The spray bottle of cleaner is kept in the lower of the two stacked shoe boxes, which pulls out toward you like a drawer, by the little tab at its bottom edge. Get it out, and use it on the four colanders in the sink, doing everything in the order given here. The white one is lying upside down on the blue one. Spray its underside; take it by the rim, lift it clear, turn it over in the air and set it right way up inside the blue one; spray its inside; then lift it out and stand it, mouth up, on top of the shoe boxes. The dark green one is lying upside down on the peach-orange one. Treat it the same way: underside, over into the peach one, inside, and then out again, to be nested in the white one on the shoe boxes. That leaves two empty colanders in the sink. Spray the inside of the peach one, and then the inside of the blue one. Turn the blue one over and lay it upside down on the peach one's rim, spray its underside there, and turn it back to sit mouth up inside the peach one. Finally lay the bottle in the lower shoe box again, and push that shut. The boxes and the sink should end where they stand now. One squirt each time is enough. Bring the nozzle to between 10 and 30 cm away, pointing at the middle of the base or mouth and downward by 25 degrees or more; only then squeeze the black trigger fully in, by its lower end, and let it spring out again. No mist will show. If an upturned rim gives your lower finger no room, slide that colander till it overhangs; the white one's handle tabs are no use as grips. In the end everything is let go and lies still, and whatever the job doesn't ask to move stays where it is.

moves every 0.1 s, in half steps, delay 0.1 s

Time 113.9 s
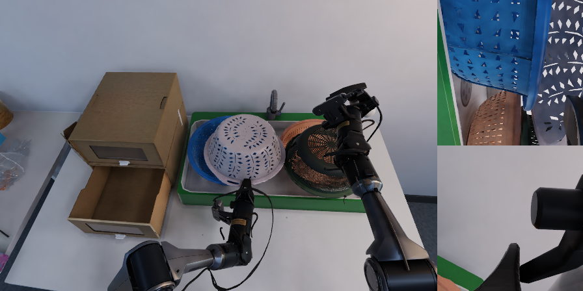C552 R580632392527513595568427490067 L508680353518508598502400508005

L500494500
hold
hold
hold
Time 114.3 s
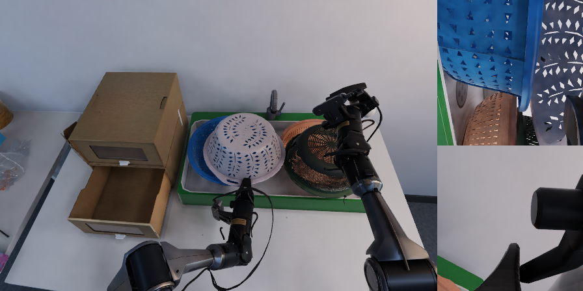C552 R580632392527513595568427490067 L508679353518507598502400507005

hold
L492488505502502504497
L483478510507504507497
L467458517513508515497
L456448524516510525497
L458454522516510525497
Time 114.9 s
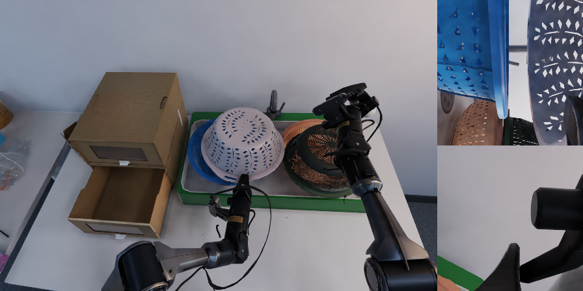C552 R580632392527513595568427490067 L504672355520501598506400500005

L460452520517512529497
L457452518517514535497
L467464515515512531497
L469466513515510537497
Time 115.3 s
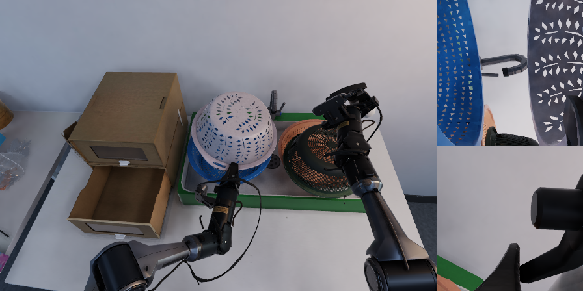C552 R580632392527513595568427490067 L497661359525493596520403488005

L469468513518508541497
L475476508516506547497
L480482506517502551497
L488498505518498561497
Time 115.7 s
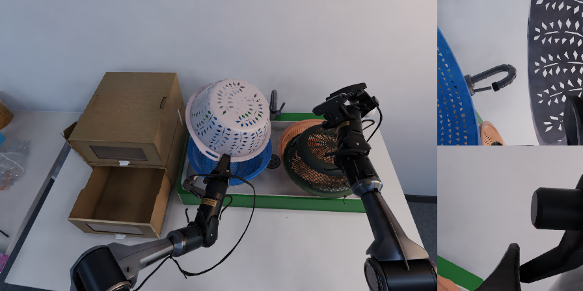C552 R580632392527513595568427490067 L492654361530488595540411476005

L496510502518494571497
L498516502522490586497
L498516500525488598497
L498516502528486606497
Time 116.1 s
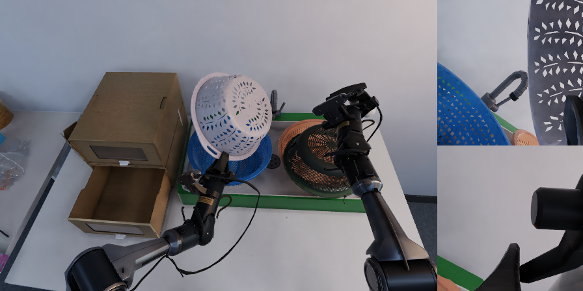C552 R580632392527513595568427490067 L491654361531487594574440468005

L500516502530486608497
L500516502530486608497
L498516502530486606497
L498516502530486606497
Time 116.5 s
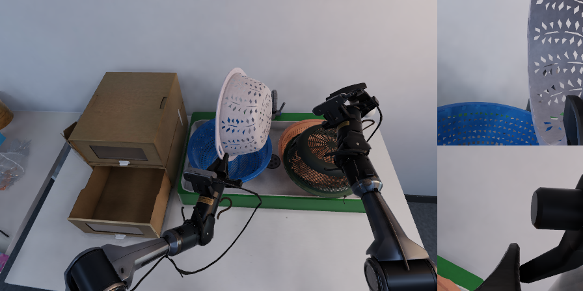C552 R580632392527513595568427490067 L492654361531487594595499468005

L498516502530484606497
L498516502530484608497
L496516502530484606497
L494516503527486596497
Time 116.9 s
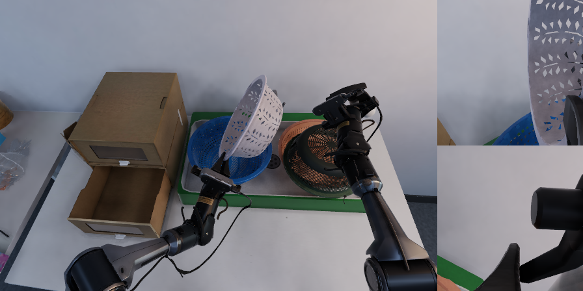C552 R580632392527513595568427490067 L491654361531487594579559482005

L496514502524488584497
R493504507500498498500 L491514507518492569497
R481510516 L485510509513496555497
R461520532498492496500 L475512514510500547497
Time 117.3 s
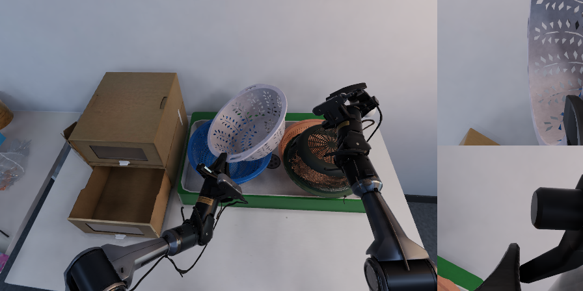C552 R580631392527512595568427490067 L490654361532487594547588496005

R442532545495488494500 L469512517508504541497
R448534543495490494500 L473512514505504532497
R442538543493490493500 L471514515503506528497
R438540544495488492500 L467514515501506528497
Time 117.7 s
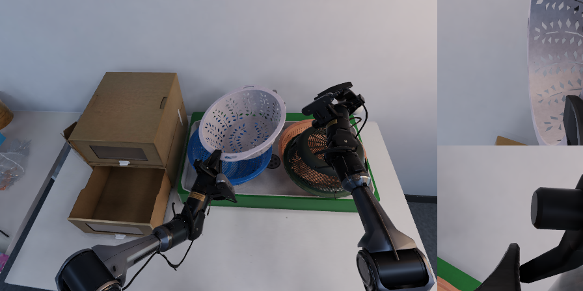C552 R570637399521514597566425496067 L485653364537488592526596502005

R436540544495488492500 L465514515501508528497
R432548542493488495500 L457520518499508530497
R429550541493488493500 L453526518499508530497
R431548536493490493500 L453530518497508528497
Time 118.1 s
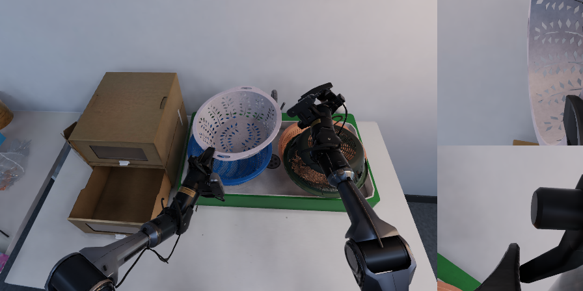C552 R561642404515515598564423502067 L480653366542492590511599504005

R428552529493490495500 L463554513490506521497
R428556525491490495500 L473574508485504515497
R435552518491492495500 L478580506483502512497
R445546515493494495500 L486586505483500508497
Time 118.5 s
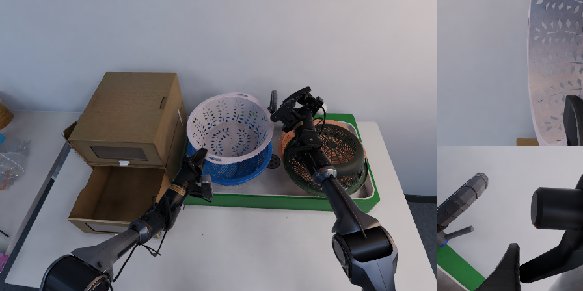C552 R549651408508519598561422510067 L475660368546499589498600503005

R457540510494498497500 L490580503484498503497
R465534509494498499500 L490570503486498499497
R474526506 L490554503488498497497
R480522504 L490544503490496497497
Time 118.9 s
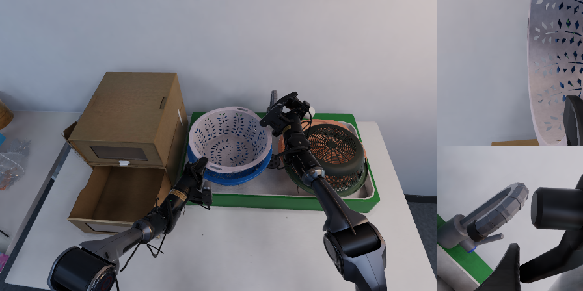C552 R543656409506521598560421514067 L475670367546506588494600497005

R486518503 L490540503492496497497
R488516503498500498500 L490538503492496497497
R488514505 L488536503492496497497
R492512505 L488536501492496497497
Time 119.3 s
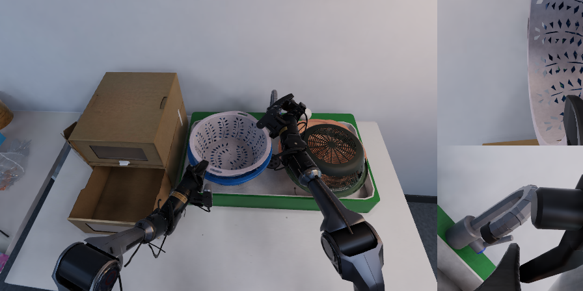C552 R541657409506522597559421514067 L475674367547507588493600496005

R492510503 L488536501492496497497
R494506503 L488536501492496497497
R496506502 L488530503492496497497
R496506502 L488522503492496497497
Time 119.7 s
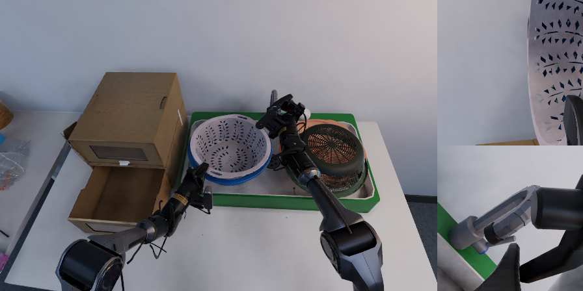C552 R540658409505522597559421515067 L475676367547509588493600494005

R498506502 L488518503494496497497
R498506502 L488518503494496497497
R500504502 L490518503494496497497
L490518503494496497497
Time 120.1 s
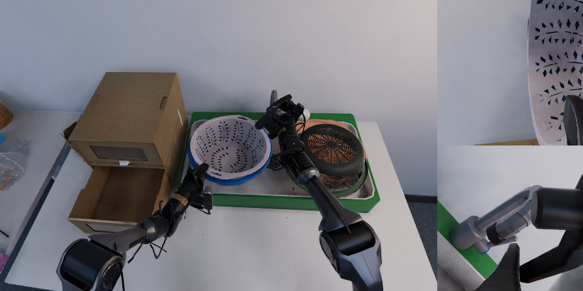C552 R540659410506522597559421515067 L475677367546509588493600494005

L490514503494496497497
L492510503496498496497
L496504500
hold
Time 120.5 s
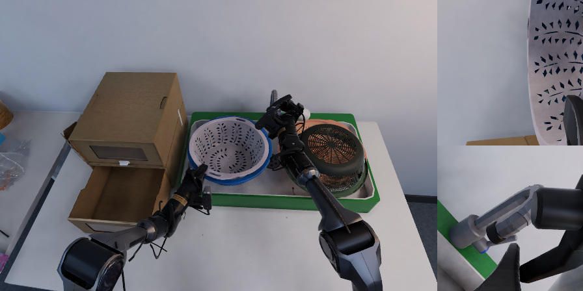C552 R540659410506522597558420515067 L474679367545510589494599491005

hold
hold
hold
L502498502500500500533
L502498504500500500533
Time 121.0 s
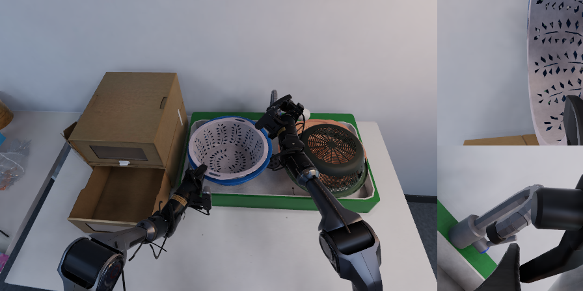C552 R540659410506522597558420515067 L474679367545510589495599491012

L502500504500500500524
L500502504500500500505
L500502504
L500504504
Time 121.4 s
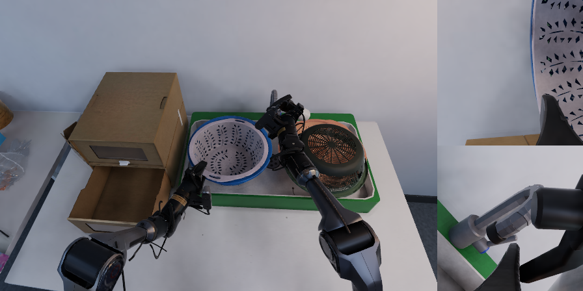C552 R540659410506522597558420515067 L474678367545509589496600492036

R500500500500500500479 L502506502
R498500500500500500479 L502504502
R500500500500500500487 L500504502
R500500500500500500493
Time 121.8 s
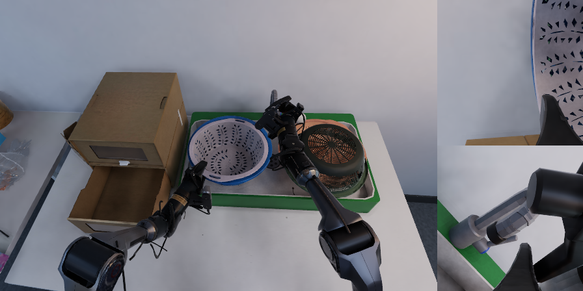C552 R540658410506522597559420515053 L474678368545509589496600492036

R500500500500500500494
R500500500500500500494
R500500500500500500504
hold
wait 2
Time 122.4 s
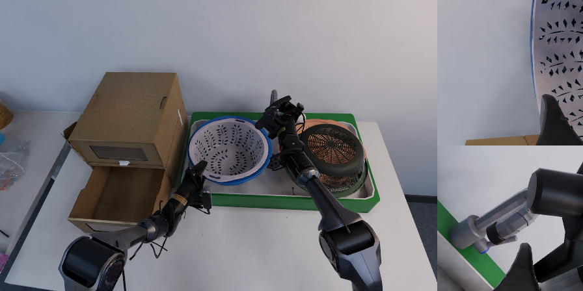C552 R540658410506522597559420515053 L474678368545509589495600492036

hold
hold
R500500500500500500514
R500500500500500500514
R500500500500500500510
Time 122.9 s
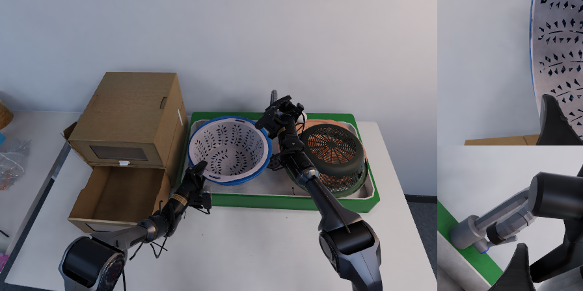C552 R540658410506522597559420515066 L474679368545510589495600492036

hold
hold
hold
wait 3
R512492499500502500500 L500500500500500500464
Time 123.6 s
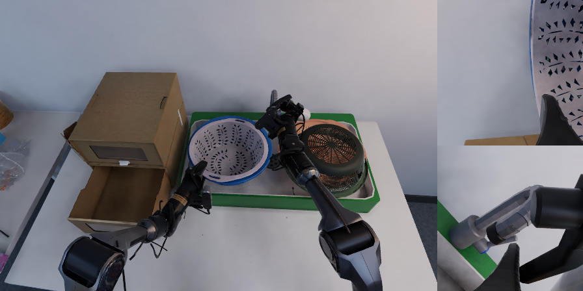C552 R540658410506522597559420515068 L474679368545510589495600492036

R522482498502504500500 L500500500500500500464
R546466494502508500500 L500492500502500500478
R568448492506512499500 L502486500504500498500
R572442492506514499500 L502478500508500497500
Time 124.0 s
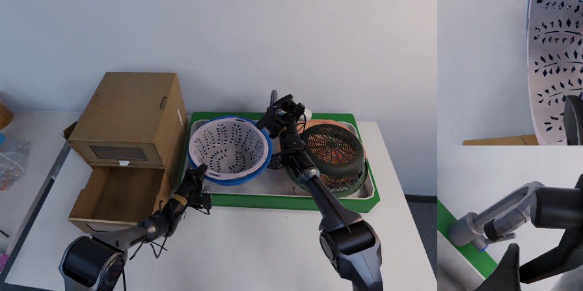C552 R544657410508523597559420514068 L474679368545511589494599491005

R577440485506514497500 L502466498512500495500
R579444481504514498500 L500456498515500493497
R580444479504514498500 L500448498517500490497
R588454472502518500500 L500446498517500490497
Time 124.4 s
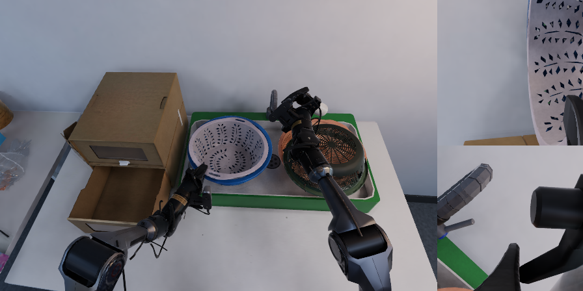C552 R555648408515520597559419507068 L474678368545509589494600492005

R589464466498518500500 L500448498517500490497
R589472462496518500500 L500450498515500491497
R588478456496518500500 L500456498513500491497
R588482452496518500500 L500460498513500493497
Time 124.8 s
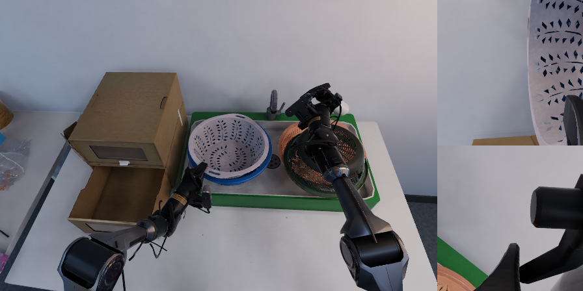C552 R568643403525521595559420502068 L474676368545506589496600495005

R586484452496518502500 L500462498511500493497
R586486450494520503500 L500462498511500493497
R586490448494520503500 L500464498511500493497
R584492446494520501500 L500464498511500493497
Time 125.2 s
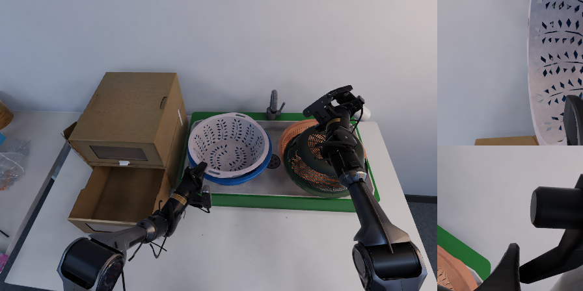C552 R581641395534524591560420498068 L474675368546505589496600496005

R581494444494518501500 L500470500509500493497
R583494442494518501500 L500480500506500495497
R581496442494518501500 L500490500
R581496440494520503500
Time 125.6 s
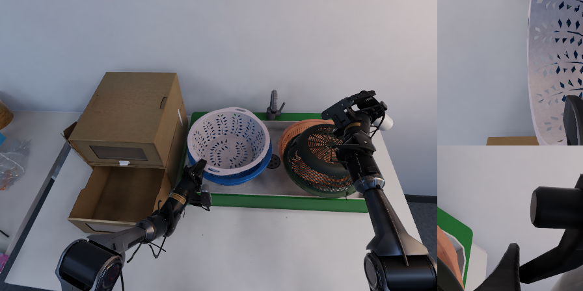C552 R594640387543527586560420495068 L474672368546500589498600500005

R579498439494520503500
R579498439494520503500
R577500439494518501500
R573500441494518501500
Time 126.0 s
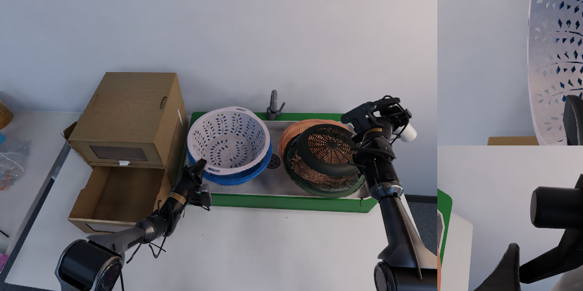C552 R606639378552530580561421491068 L474671368546500589499600500005

R565500446494516501500
R550500457496512500500
R541500464496510500500
R535500469498508500500
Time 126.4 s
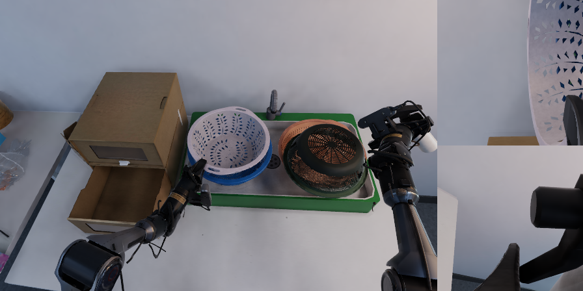C552 R614639371558533575560421488068 L474671368546500589499600500005

R534500471498508500500
R530500473498506500500
R524500478500506500500
R520500480
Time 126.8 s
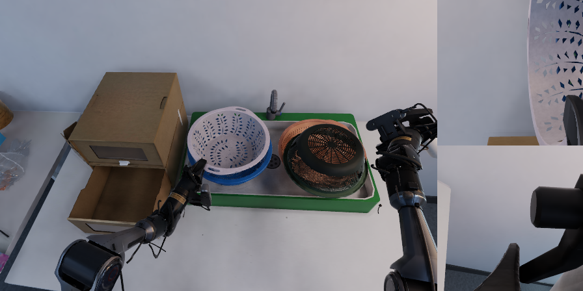C552 R619640368560534572560421487068 L474671368546500589499600500005

R518500480500504500500
R520498480
R518496482500504498500
R515496485
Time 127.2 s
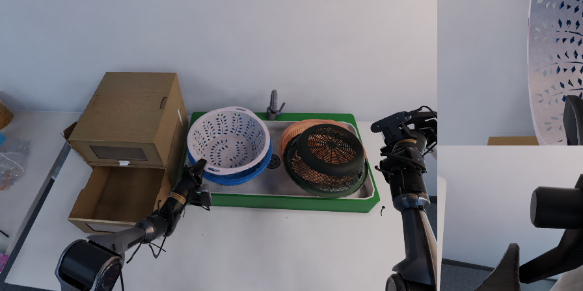C552 R621640366562534571560421486068 L474671368546500589499600500005

R509496489
R507498491
R505498493
R505498493
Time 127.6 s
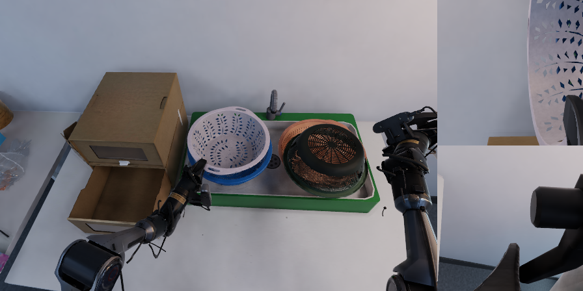C552 R622640365562534570560421486068 L474671368546500589499600500005

R506498495
R502496498
hold
hold
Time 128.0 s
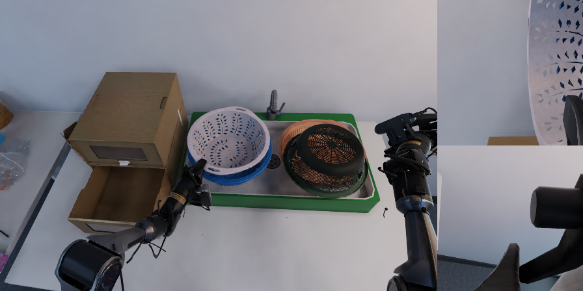C552 R622640364563534570560421485068 L474671368546500589499600500005

hold
hold
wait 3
L500486500
L500472500
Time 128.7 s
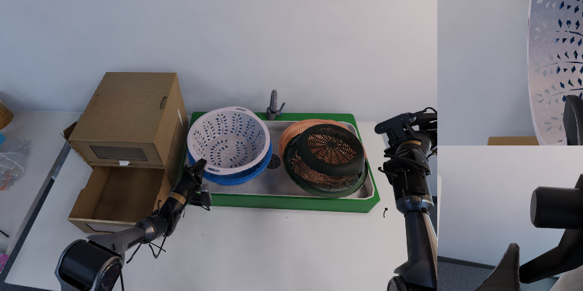C552 R622639364562534570559421485068 L474670368546500589499600501005

L496444500
L492424501500498500497
L476404502502494500497
L462392505504490500497
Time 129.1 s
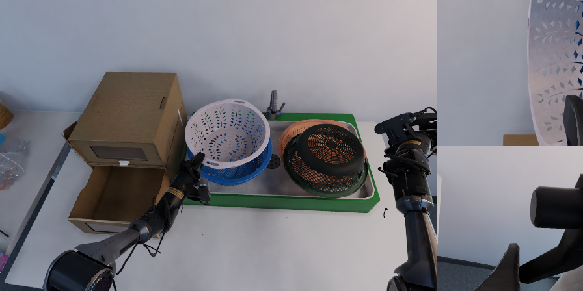C552 R622639364562534570559421485068 L473658368544498590500600503005

L444386507504486500497
L436388508504484500497
L428392506504482502497
L424398505504482502497
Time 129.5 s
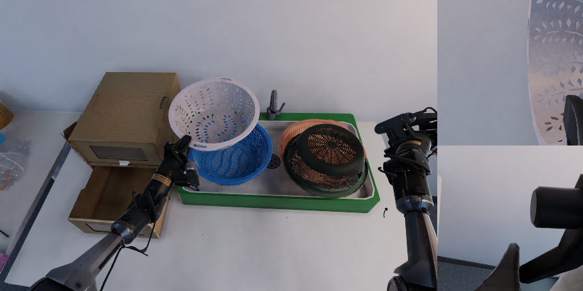C552 R622639364562534570559421485068 L462638370536493593501600507005

L412410504502478502497
L402418505500476502497
L404440505496474502497
L410460504494476501497
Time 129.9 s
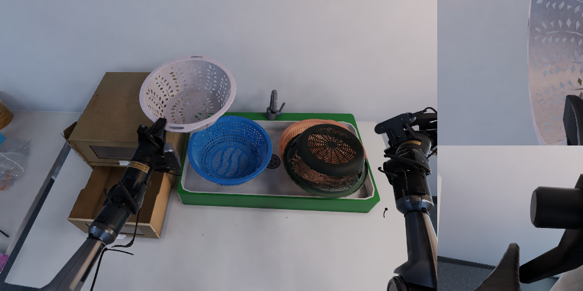C552 R622639364562534570559421485068 L447622371523490597500599510005

L414472506492478501497
L412482506490476501497
L412484504490476501497
L412486502492476503497
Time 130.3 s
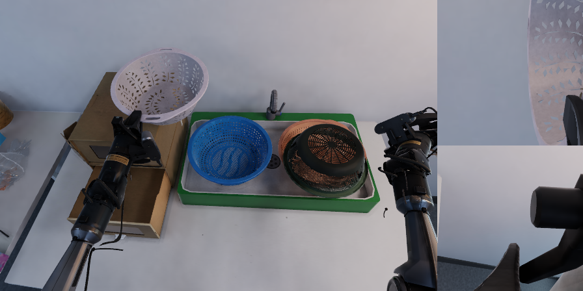C552 R622639364562534570559421485068 L432618371510493599500600507005

L410492502492476501497
L408498502492474501497
L412504502490476501497
L440506501492482501497
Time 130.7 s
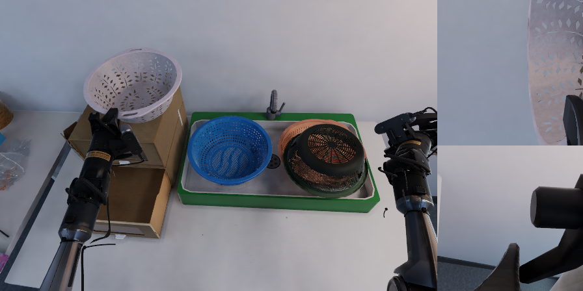C552 R622639364562534570559421485068 L417616371496496600499600504005

L456524502494488501497
L466536503494490501497
L470544505494492501497
L476540504496494502497
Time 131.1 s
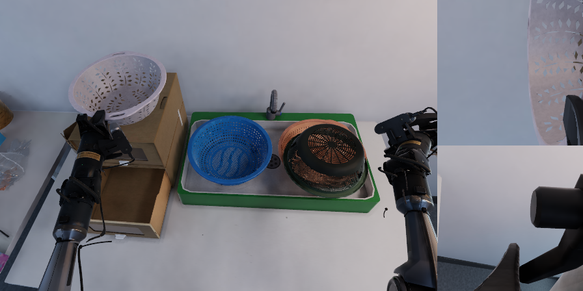C552 R622639364562534570559421485068 L411618371489499599500600501005

L486536505
L492534505
L497532506
L497532506
